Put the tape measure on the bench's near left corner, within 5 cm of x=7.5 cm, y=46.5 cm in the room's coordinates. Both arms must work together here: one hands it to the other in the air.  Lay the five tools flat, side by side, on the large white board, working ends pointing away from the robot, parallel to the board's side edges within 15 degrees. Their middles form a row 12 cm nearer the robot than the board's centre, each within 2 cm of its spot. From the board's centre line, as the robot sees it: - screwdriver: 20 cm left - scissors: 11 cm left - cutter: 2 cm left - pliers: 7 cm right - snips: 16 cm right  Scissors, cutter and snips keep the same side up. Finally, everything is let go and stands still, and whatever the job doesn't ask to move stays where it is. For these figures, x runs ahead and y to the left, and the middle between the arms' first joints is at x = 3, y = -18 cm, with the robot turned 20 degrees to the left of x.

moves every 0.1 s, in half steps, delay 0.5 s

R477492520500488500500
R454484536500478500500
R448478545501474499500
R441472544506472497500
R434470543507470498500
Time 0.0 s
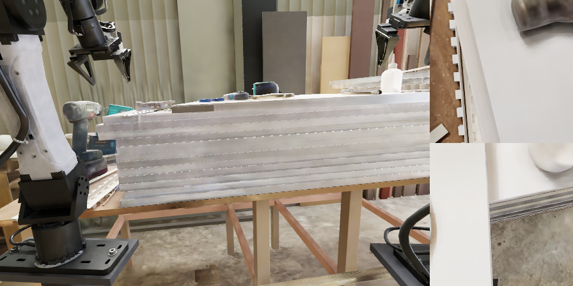C513 R608492385504587549600501491092 L433491404507587549599499488092

R435472541507470498500
R432474539504470498500
R424476536504468498500
R424476533504468498500
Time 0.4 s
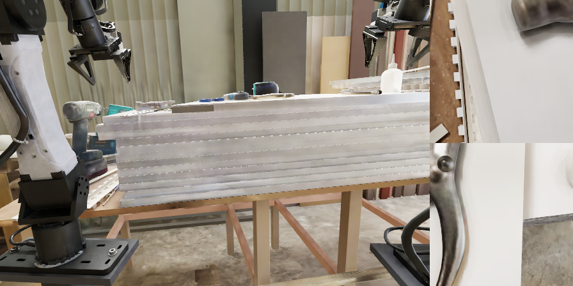C513 R600491391497588547600502502092 L433491404507587549599499488092

R422478529507468498500
R419480527507468498500
R419480524506468500500
R416480521506468500500
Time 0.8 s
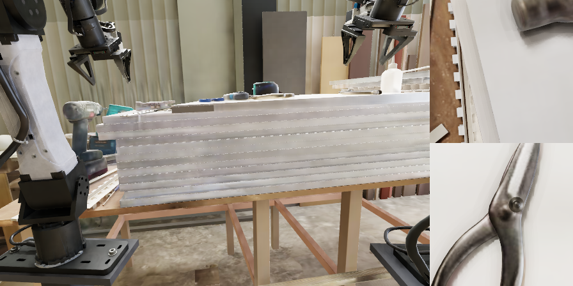C513 R589488398490588547598501519092 L433491404507587549599499488092

R412484517506468500500
R413484513506470500500
R413486507504470501500
R418488504504472501500
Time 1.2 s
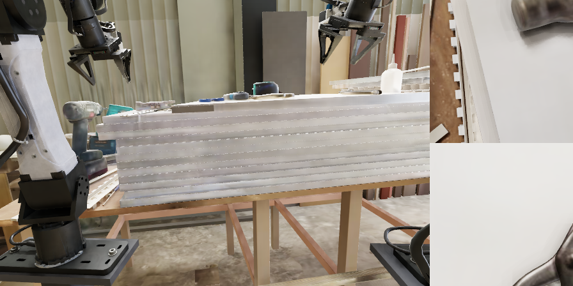C513 R576486402483588545594500535092 L433491404507587549599499488092

R425488502504474501500
R441488500504478501500
R452498499503482500500
R462506498499484499500
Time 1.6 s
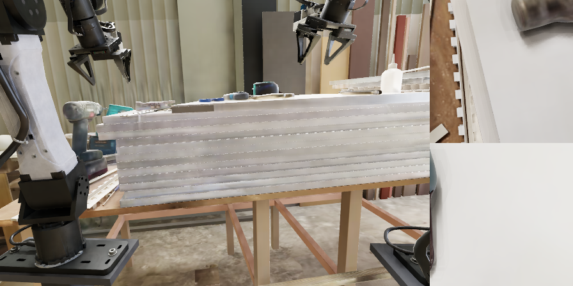C513 R562485405476587543587500549092 L433491404507587549599499488092

R466510499499486499500
R470510500499488499500
R473506497500490500500
R474508498500490500500
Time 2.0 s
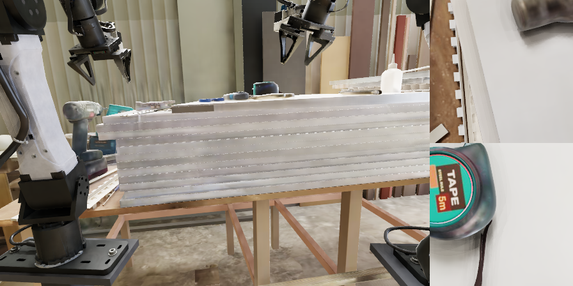C513 R553485405472587540582500557092 L433491404507587549599499488092

R476512500499492499500
R477514501496492499500
R479516502496492499500
R483512504499492499500
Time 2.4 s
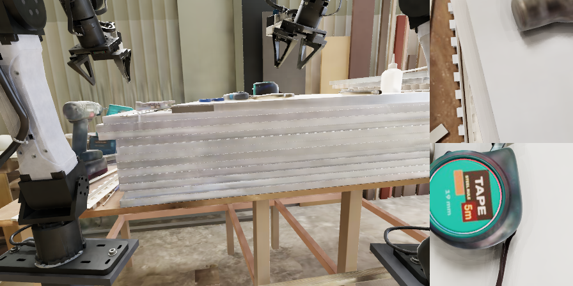C513 R549487405471588537579500561092 L433491404507587549599499488092

R487502499500494500500
R489500498501494501500
R489500498
R490500499
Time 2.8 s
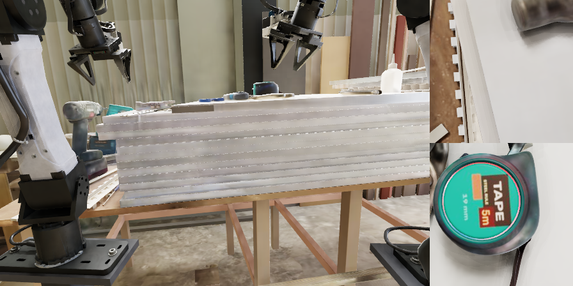C513 R547489404471589535577500563092 L433491404507587549599499488092

R490498499
R489498498
R489498498
R489498498
R490498499
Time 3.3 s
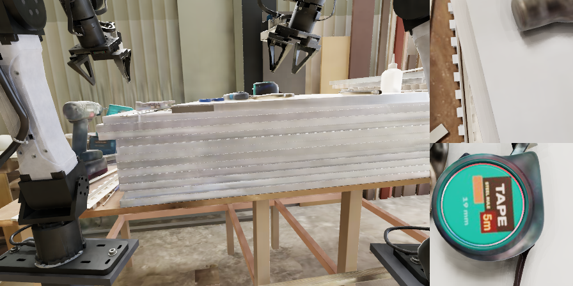C513 R546490405471590534577501564092 L433491404507587549599499488092

R490496499
R490496499
R490496499
R471504511499506499500
R452512526494516497500
R451530536494518497500
R465544541497518497500
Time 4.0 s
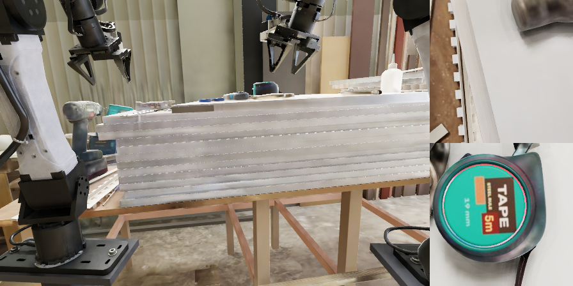C513 R546490405471590534577500564092 L433491404507587549599499488092

R479540538501514499500
R483540528500508497500
R484544523500506497500
R483546522
R491532513
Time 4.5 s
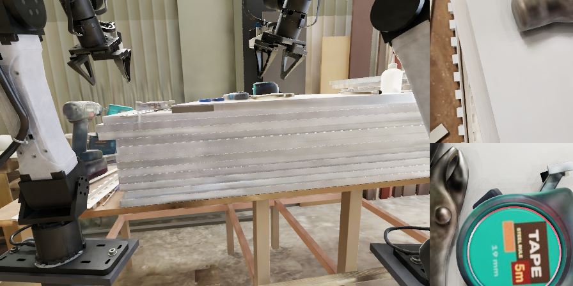C513 R538494409473591532579502561092 L433491404507587549599499488092

R495512506
R497504506
R497504506
R497504506501502499460
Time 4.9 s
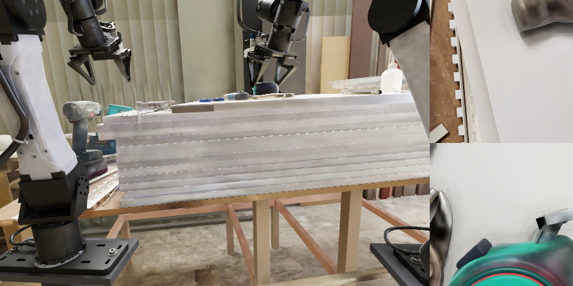C513 R535500413473590534580502559092 L433491404507587549599499488092

R497504506501502499460
R496504504500500500460
R496504502500500500460
R496504502500500500460
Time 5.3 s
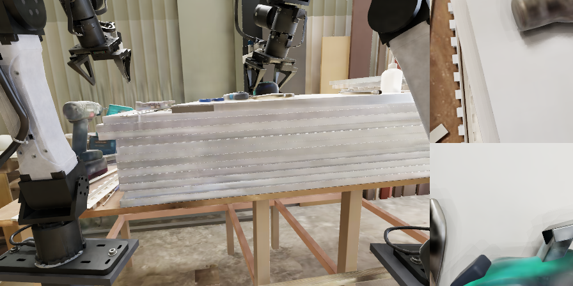C513 R534502413474591533581502559092 L433491404507587549599499488092

R497504503500500500460
R503476494506500503490 L513492504501496490500
R508448485510500507490 L524486509502492480500
R510430480515500508490 L533482511504490474500
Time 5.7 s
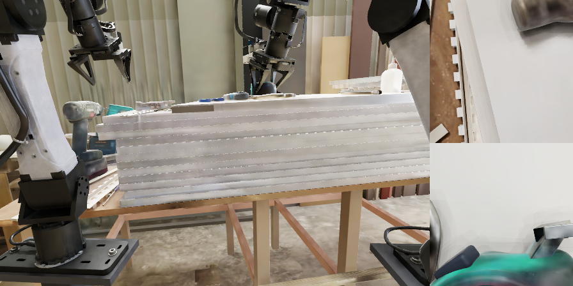C513 R535502414475591534581500558064 L433491404507587549599499488092

R514402472519500512490 L540472512507490469500
R518376468526502516490 L547462513510490466500
R517364469532502518490 L546458515510490468500
R502360480535506529490 L553454516510490463500
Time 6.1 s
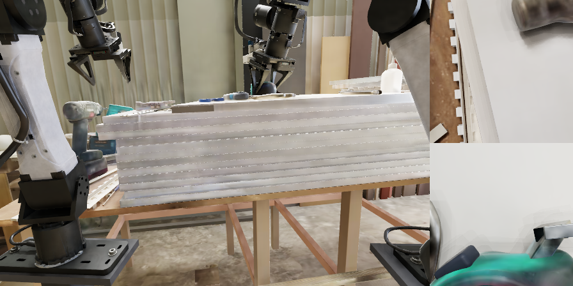C513 R535502414475591534581500558064 L433491404508587549599496491092

R487366494536510538490 L559450516506488457500
R469382507533514547490 L563446514505488453500
R458394511529514554490 L566444511505488450500
R453410504522514556490 L566444508502488448500
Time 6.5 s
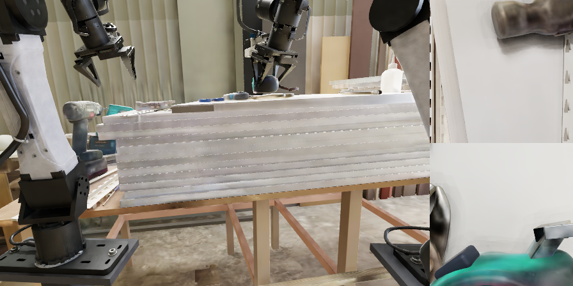C513 R536494411473589537581500558064 L438490405517585550598483497092

R453426501515512554490 L568440505499488448500
R453434498513510555490 L568438502496490448500
R455434497511510556490 L567438501496492448500
R460432488508506556490 L565438497493492448500
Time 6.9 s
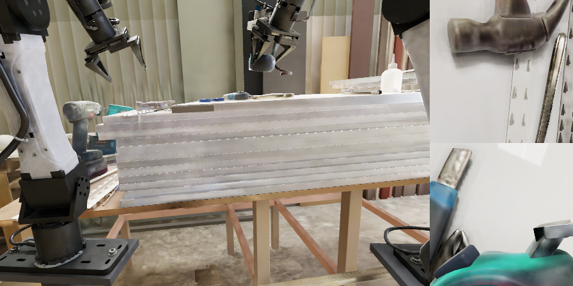C513 R533482415463577552584504554064 L445486407527581551594466503092

R462426482508504559490 L566438493490494448500
R468422473508502559490 L566436490488496448500
R469420466508500559490 L565436488486498450500
R473420459507496561490 L563434484485500451500
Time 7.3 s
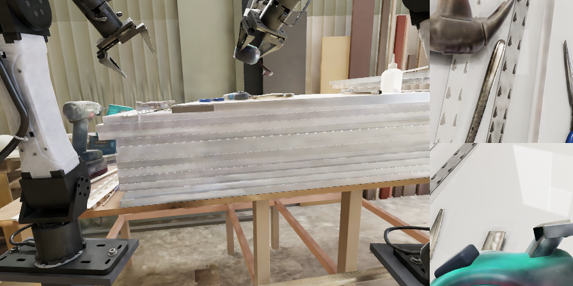C513 R522475421448557564585523548064 L454479408544573552581443512092

R477422457507494561490 L561434483483500450500
R483424450504490558490 L560432479482502451500
R486426444504488558490 L558432475479504451500
R490426437504484558490 L557432470478506453500
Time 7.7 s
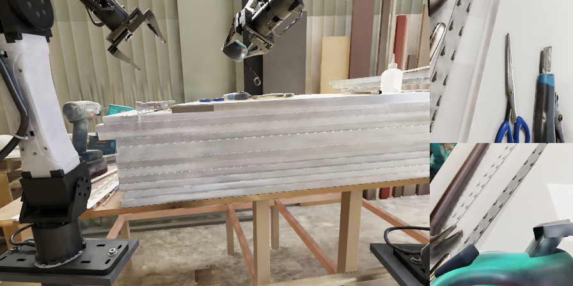C513 R516471423439540568578541547064 L462474408556566550567429519092

R495426431506482556490 L555434469477506454500
R501428425504480555490 L552432466475508456500
R505432420503478554490 L551432462471510457500
R509436419504478549490 L545436462473512462500
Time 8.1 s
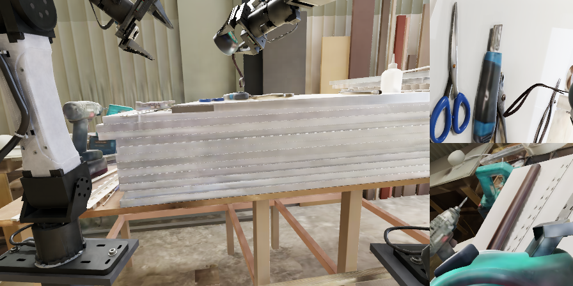C513 R510466420429519568563560549064 L470467406569557545549418528092

R513442426502478542490 L541444464474512466500
R515446433503482535490 L532452467479510470500
R516450447503486527490 L526460472485510478500
R514456458505490518490 L520462472489510482500
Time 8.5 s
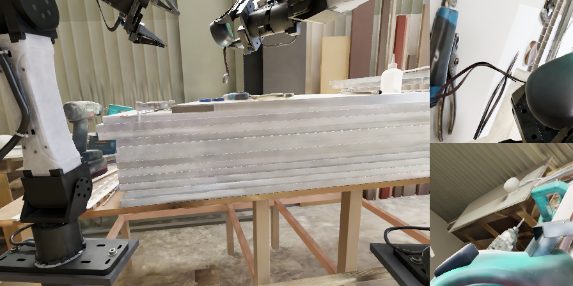C513 R507462414423496563541573555064 L477460403580547537532414539092

R514458470506494511490 L519464474491510483500
R514460472507496507490 L519466474492510485500
R514458472509498508490 L517466475492510485500
R516460474509498505490 L517466475492510485500
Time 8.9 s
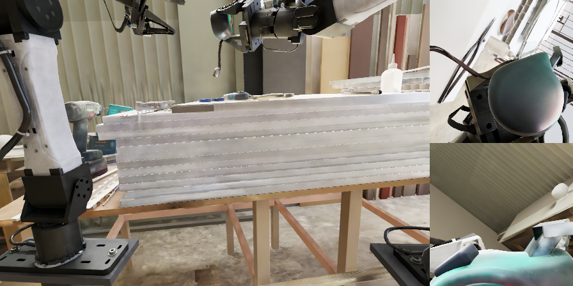C513 R507459405420480556519580556064 L482454400588538529520416551092

R514462475509498505490 L517466475492508485500
R514460475510498507490 L515470478495508487500
R514460475510500507490 L512474481500506492500
R516456477510500507490 L508478483503506494500
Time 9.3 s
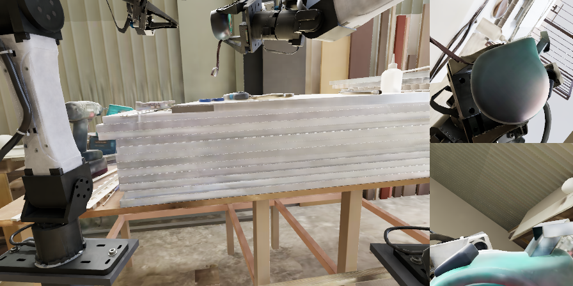C513 R507460405419480555517582555064 L484452398591535524516419556092

R516452477510500507490 L506478484504506496500
R516450474512498508490 L505478486505506494500
R516450474512498508490 L505480486505506494500
R517450475512500508490 L505482486504506496500
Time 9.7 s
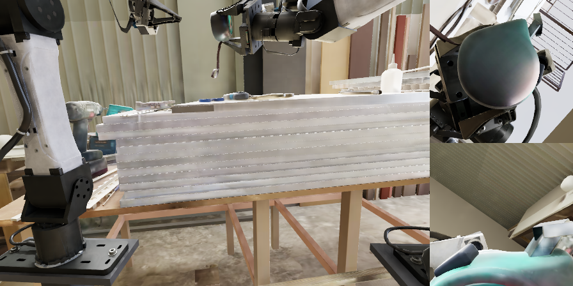C513 R507461405419481555517582554064 L485450397592532522513421560092

R516450477512500508490 L505482486504506496500
R516452477510500507490 L505482486504506496500
R516452477510500507490 L504482487504506496500
R516452477512500508490 L505482488506506497500
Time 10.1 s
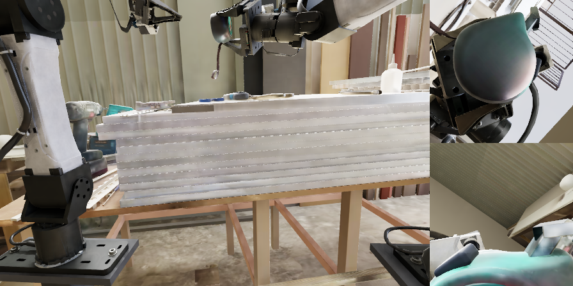C513 R507461404419481555517582554064 L485449397592532521513421560092

R514450475513498506490 L505482488507506495500
R514452475512498505490 L505482488507504495500
R516452477512500508490 L504482487507504495500
R516450477512500508490 L503486484504504496500
R516452477512500508490 L503486484503506497500
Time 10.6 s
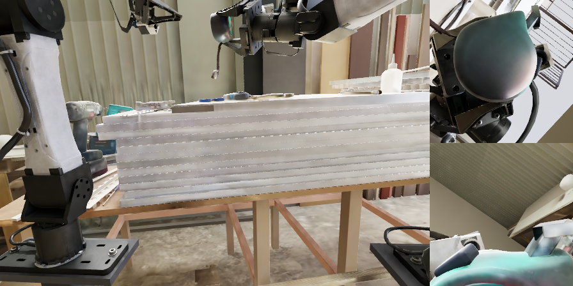C513 R507461404419481555517582554064 L485449397593532521513422561092

R500500500500500500490 L500500500500500500500
L500500500
R501496499
R503488497
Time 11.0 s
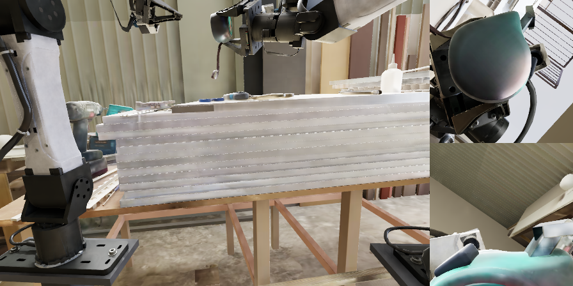C513 R507461404419481555517582554064 L486449397593531521513421560092

R504482493 L500496497
R504482493 L500496497
R504482493 L500496497
R504482493 L520514508498502496500
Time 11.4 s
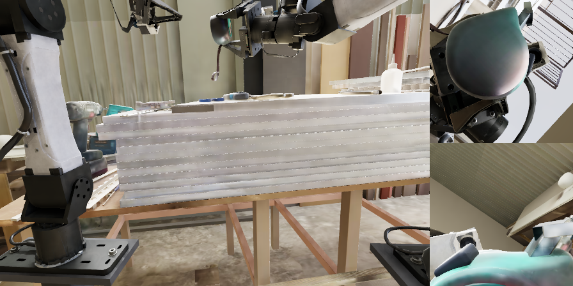C513 R506463405418483555518583553064 L486450397593531521513421560092

R504482493 L543532518495504493500
R504482493 L553546513487504491500
R504482493 L557546509483502492500
R503482494 L555536504483500492500
R503482494 L547526502487500494500
R504482496 L541518499490498496500
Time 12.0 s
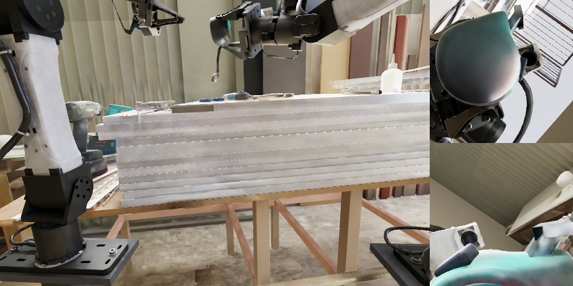C513 R506463405418483555518583553064 L489452401594529521512419558092

R504482496 L535508497493496499500
R504482496 L532502494
R504482496 L521500498
R504482496 L518502501
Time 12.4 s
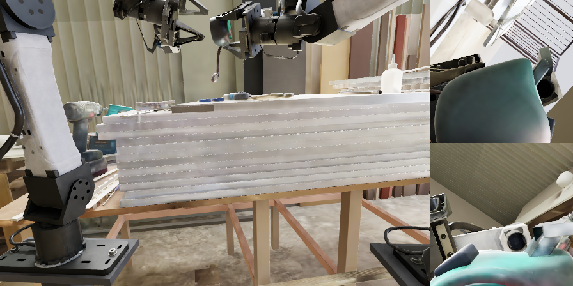C513 R506463405418483555518583553064 L499460405595526516510422562092

R504484496 L518502501
R504484496 L521504500
R504484496 L520506502
R504484496 L520508505
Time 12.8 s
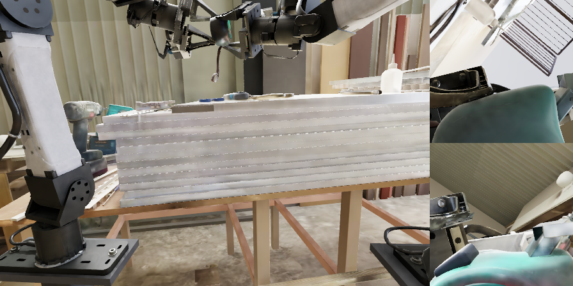C513 R506463405418483555518583553064 L504462405595525516510424564092

R504484496 L519510506
R504484496 L517512508
R504484496 L513510506
R504484496 L509508505
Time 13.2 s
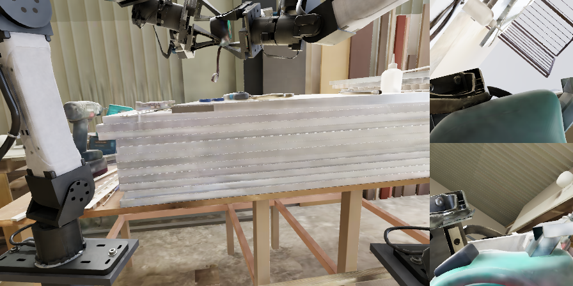C513 R506463405418483555518583553064 L507462404595525517509423564092

R504484496 L506506503
R504484496 L506506503
R504486496 L506506503500500500460
R503488497 L507506501500500500460
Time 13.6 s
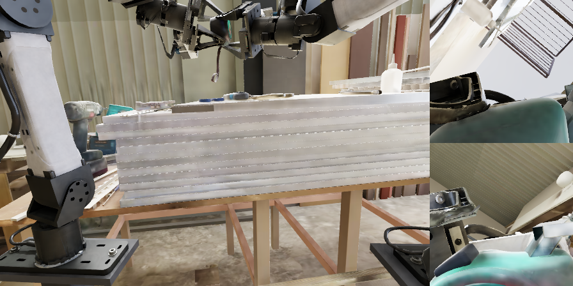C513 R506463405418483555518583553064 L509462405595525517509423564092

R501490499 L506504500500500500460
R500494497 L504502501500500500460
R500492497 L503502500499500501460
R500492497 L503502500500500500460
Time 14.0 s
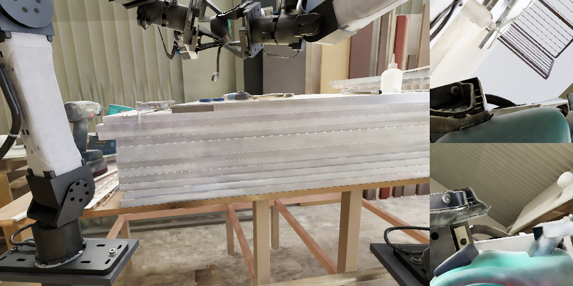C513 R507463405418482555518583553064 L509463405595525517509424564071

R500492497 L504502501
R500492497 L504502501
R500492497 L504502501
R500492497 L504502501
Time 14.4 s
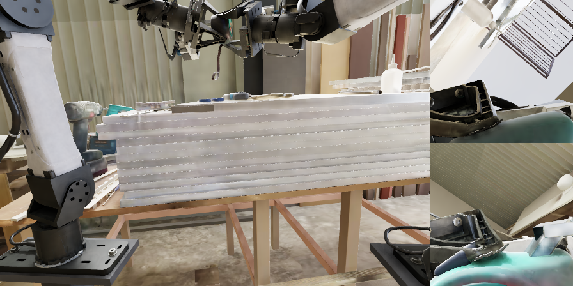C513 R507462405419482556518583553064 L510463405595525517509424564066

R500494497 L504502501
R500494497 L504502501
R500494497 L503502500
R498494496
R498494496
R498494496
R498494496
R498494496
R498494496
R498494496501498501529
R500494497501498501529
R499496499501500501523
R496512504 L497494500
R496512504 L497494500
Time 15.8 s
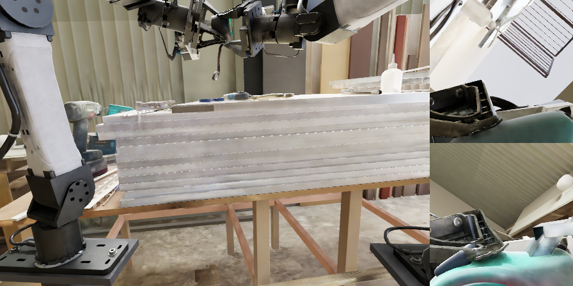C513 R507462405419482556518583553064 L510463405595525517509424564066

R496512504 L497494500
R521520489 L497494500
R544526472 L497494500
R544528472 L496494502
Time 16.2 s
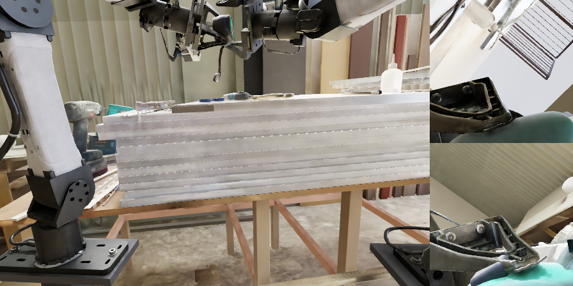C513 R507460404419480555517582555092 L510464405595526517509424564066

R549536479494502495500 L467498530510488507490
R552544488492504490500 L439502555518476513490
R550548489491504489500 L430498566525470514490
R539564514485508484500 L425484564535472515490
R524602548475514474500 L427472547539480517490
R514614564472516472500 L430466539539484517490
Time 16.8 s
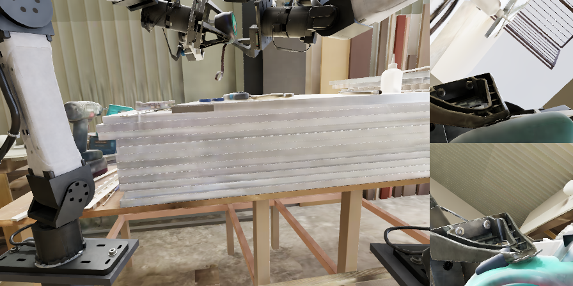C513 R513459400420479556517582555092 L512464402596525512512425565066

R517598564476518473500 L425460538540484518490
R519586566479520473500 L422464535541484521490
R519574563482520475500 L425464532539486519490
R520572564483522474500 L421464528538486524490
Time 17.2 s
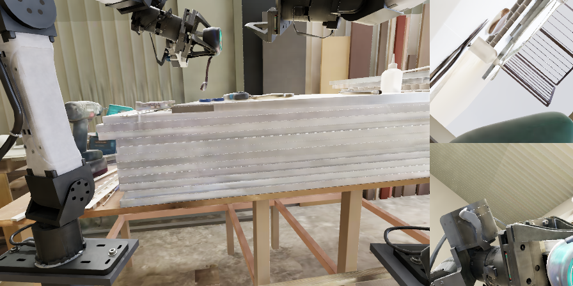C513 R521453394420476556516580558092 L502470412590534527509424564066

R526578567480524474500 L416464524537486525490
R526578567480524474500 L420462522537488525490
R530578565480524474500 L417464520535488527490
R533578565482524473500 L414464514534488531490
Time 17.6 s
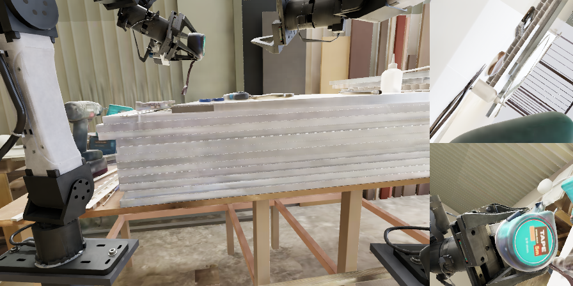C513 R524460399422489562528582550092 L488471420581541542512418556066

R533578562482524473500 L417464511533490530490
R534578561482522473500 L415464507533490532490
R537580558480522471500 L411466503530492535490
R537578555479522473500 L416466500529492534490
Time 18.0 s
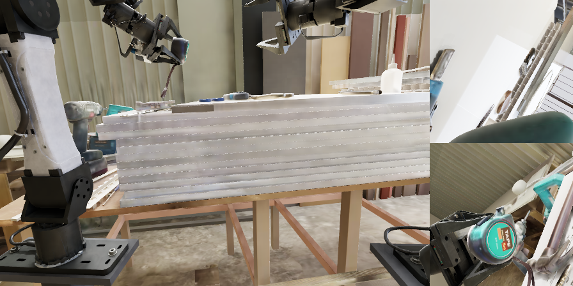C513 R527462403426499567538581544092 L476472423571547552519416550066

R536578552480522471500 L413464497527492536490
R541580550480522471500 L413468491526492537490
R542580549480520471500 L415466490523494537490
R543580547477520471500 L414466481522494539490
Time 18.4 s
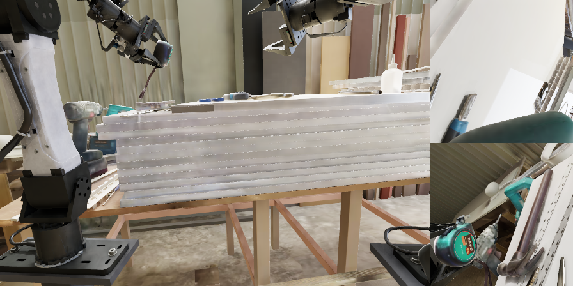C513 R532465407432509572549579537092 L462474425559554560528417548066

R543580545477520471500 L413464477520496540490
R543578542479518473500 L417468476518496540490
R546580539479518470500 L418466471516498542490
R548580536477518469500 L418468466515498543490
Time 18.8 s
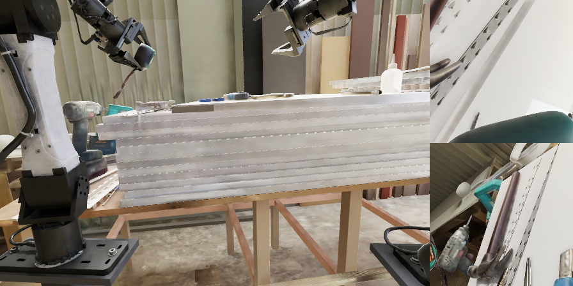C513 R536468409438518576558576529092 L448475425545560566538420547066

R547578535477518471500 L418468466513498542490
R548576533477516471500 L419474461509500543490
R550578529476516470500 L420474457506500544490
R548578527476516470500 L423478460505502542490
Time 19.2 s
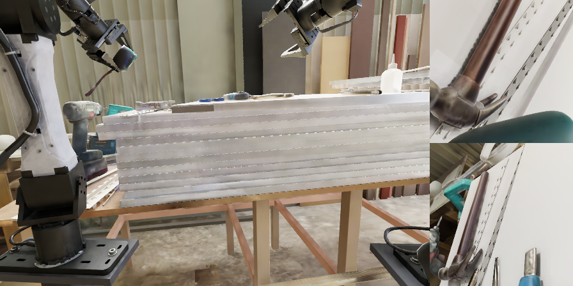C513 R541470411444528578566572521092 L434476421531567568549428549066

R548576525477514471500 L422488467502502542490
R551576524476514470500 L419498473499500540490
R552576520476514470500 L417510476496500540490
R541570524479512476500 L441508482497500530490
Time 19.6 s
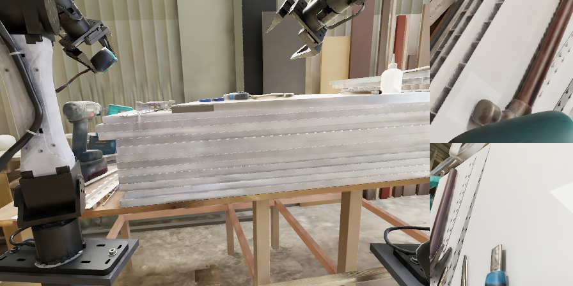C513 R547473411452539579574566513092 L421477416517573566559438553066

R542570519479512476500 L444524490494500524490
R545572516475512474500 L442532499494500522490
R550576513473512473500 L432544500491498522490
R542568516478510477500 L446534500492498517490
